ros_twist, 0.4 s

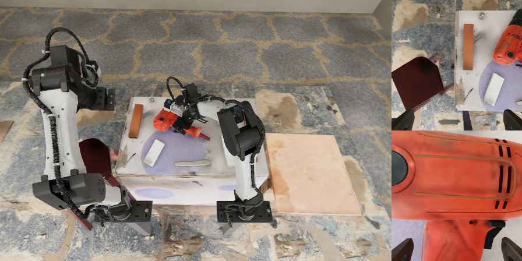R 383 34 197, 21 48 -85, 92 -39 1, 94. L 274 279 458, 47 1 -88, 0 -100 -1, 94. Camera -186 -30 1007, 55 -1 -84, 0 -100 2

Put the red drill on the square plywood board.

right_twist: {linear: {x: -0.001, y: 0.001, z: 0.000}, angular: {x: 0.01, y: 0.01, z: -0.01}}
right_gripper: {position: 0.094}
left_twist: {linear: {x: 0.000, y: 0.000, z: 0.000}, angular: {x: 0.00, y: 0.00, z: 0.00}}
left_gripper: {position: 0.094}
